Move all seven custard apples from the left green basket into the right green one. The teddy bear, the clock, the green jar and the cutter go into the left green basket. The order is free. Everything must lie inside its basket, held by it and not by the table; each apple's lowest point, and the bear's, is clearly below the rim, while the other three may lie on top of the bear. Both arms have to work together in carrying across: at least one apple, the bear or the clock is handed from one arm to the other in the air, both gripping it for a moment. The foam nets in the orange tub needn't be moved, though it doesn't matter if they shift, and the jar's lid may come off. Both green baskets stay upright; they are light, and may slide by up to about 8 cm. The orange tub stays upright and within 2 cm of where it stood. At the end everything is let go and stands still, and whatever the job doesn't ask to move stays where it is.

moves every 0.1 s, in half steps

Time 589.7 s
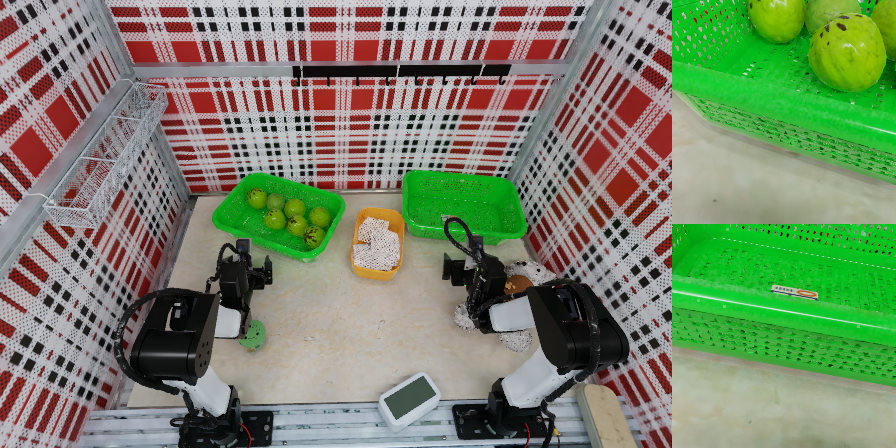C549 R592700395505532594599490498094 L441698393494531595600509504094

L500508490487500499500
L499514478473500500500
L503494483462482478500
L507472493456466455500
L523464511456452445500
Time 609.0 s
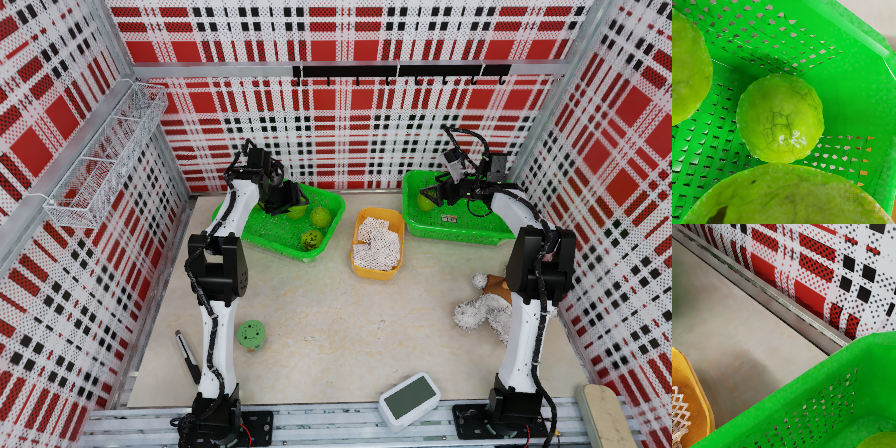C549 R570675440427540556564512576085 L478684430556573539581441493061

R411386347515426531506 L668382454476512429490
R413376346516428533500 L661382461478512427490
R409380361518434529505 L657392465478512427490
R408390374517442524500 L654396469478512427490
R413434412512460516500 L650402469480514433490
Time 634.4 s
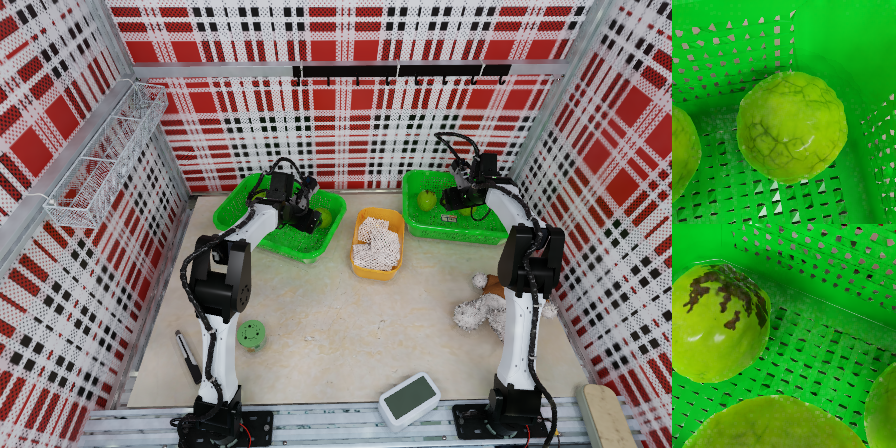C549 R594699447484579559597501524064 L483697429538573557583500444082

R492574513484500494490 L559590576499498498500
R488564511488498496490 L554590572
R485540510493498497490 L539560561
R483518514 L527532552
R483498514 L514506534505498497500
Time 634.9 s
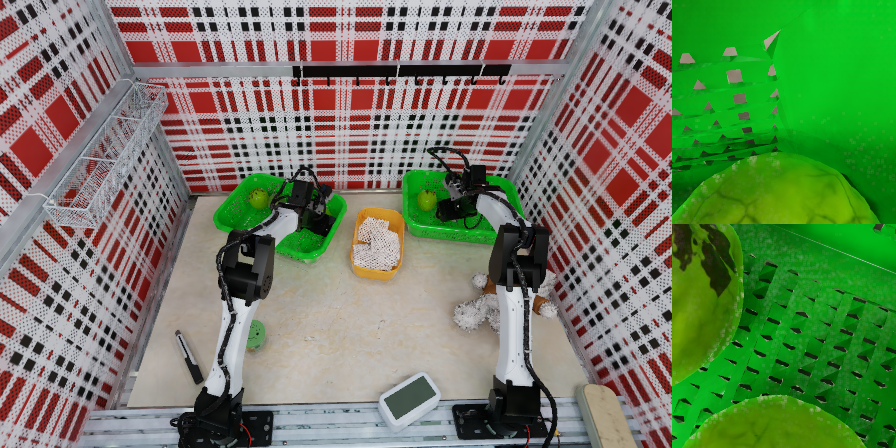C549 R594714447486585551597502523064 L492714440538574555583500444082

R485484513504496499490 L510494520
R485476513507496500516 L506496508502498499460
R485476510507496500516 L505496507502498499460
R486478508504496499515 L505496507500498497460
R486480508 L505496507500498497460
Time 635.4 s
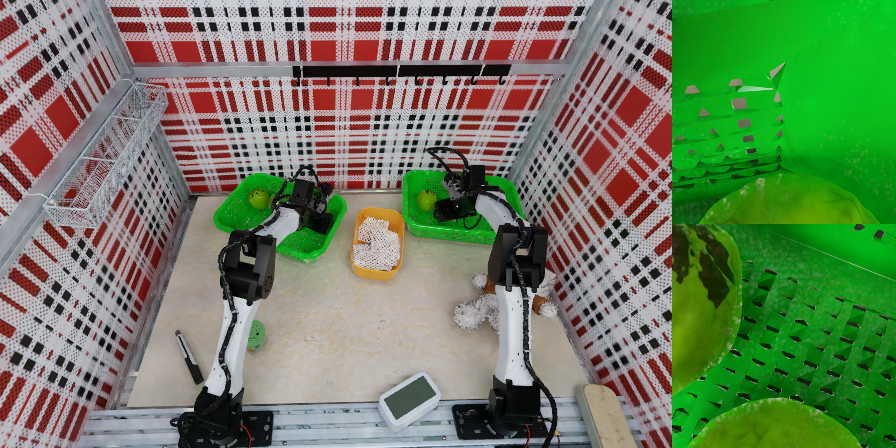C549 R594714448486584552597501523079 L493714441538574556583500444062

R486480505 L505496507500498497460
R486480505 L505496507500498497460
R485464493 L499478496499500498490
R486444483498494501500 L494462485496500498490
R466390463509470516500 L498416462484494470490
R446336448520446532500 L500368441472490444490
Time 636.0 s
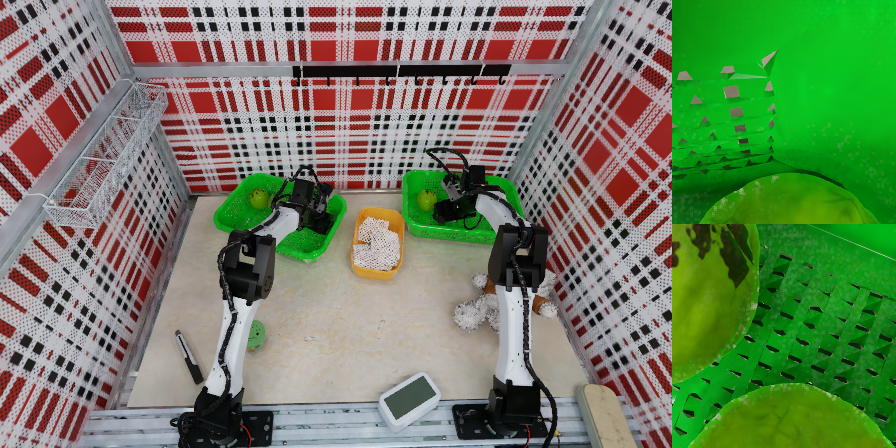C549 R592713446481585549596505528079 L493712439541575553583494445061

R425292436539430544500 L508334428463484423490
R414272431550426550500 L504316433460480416490
R400294419552424552505 L525332435451482417490
R385320415550422550505 L549362431440486420490
R378340408548422550506 L583380434434494424490
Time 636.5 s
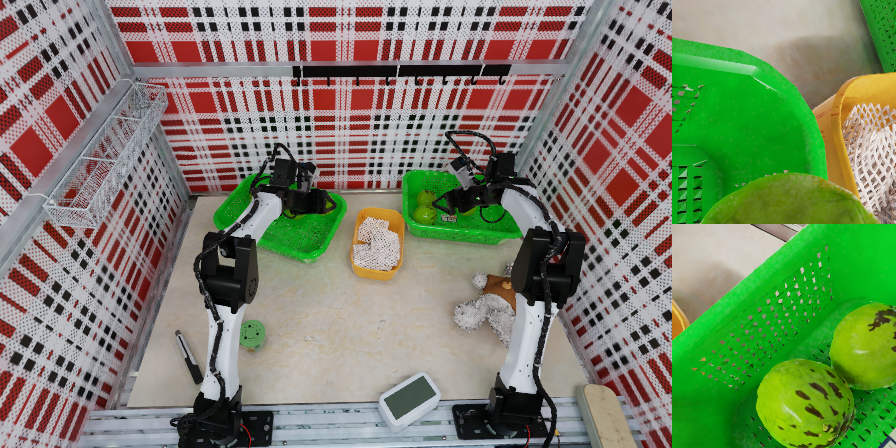C549 R580682434440561552575519564084 L496685430566562543575446463061

R376346402546422551500 L600374441434496424490
R375338400547424552505 L620368444435500426490
R374328398547424552500 L629384443431504427490
R373336408551430544505 L624408446431506434490
R379350419553436536500 L616422456436506438490
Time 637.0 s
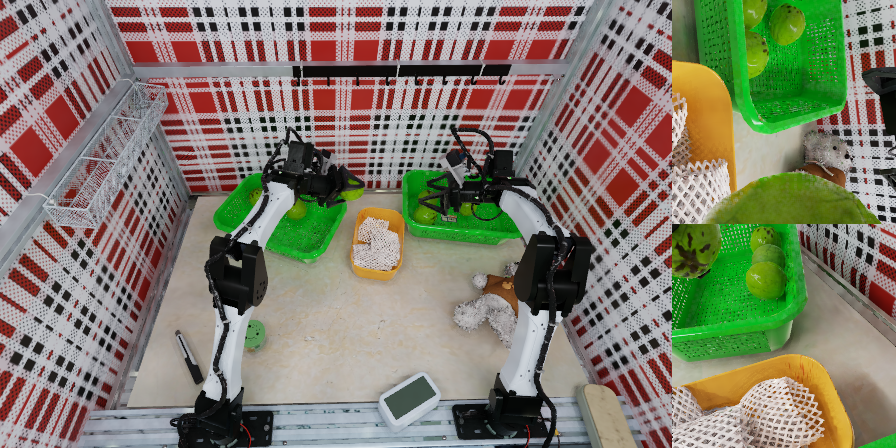C549 R559662421411530533539517591091 L519662422588541526545411489061

R393398439536454526500 L586444468453506455490
R408442453518470519500 L560458477471506466490
R441462466508482511500 L531472488483506480490
R469462473506490508500 L512486496492504489490
R488450479507494507500 L502494499495502493490
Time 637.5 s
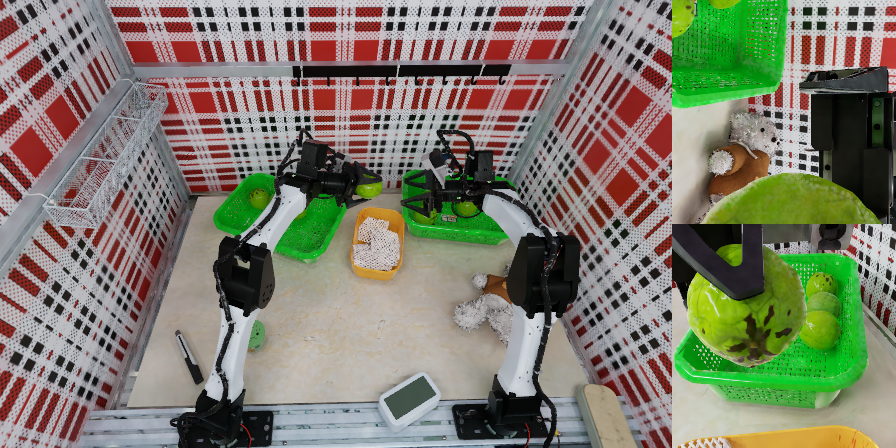C549 R546658417405521522525511596092 L528656419593530520530405503061

R492454479507494507500 L502496499497504495490
R493456476506494505500
R494456475506494505500
R494454475505494504500
R494456475505494504500 L500496497
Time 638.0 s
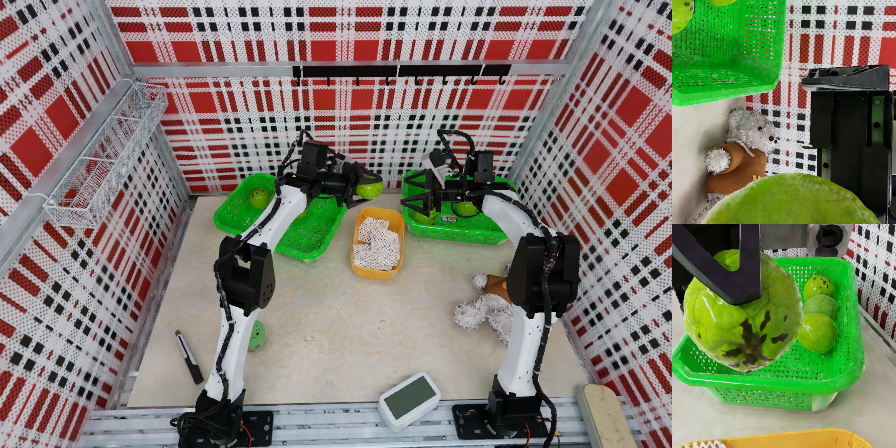C549 R546658418405520523525511596092 L529657418594529519529404504061

R494456475505492504500 L499496498
R494456475505494504500 L499494498
R494454475505494504500 L498496501
R494454475506494505500 L498496501
R494454475506494505500 L498496501
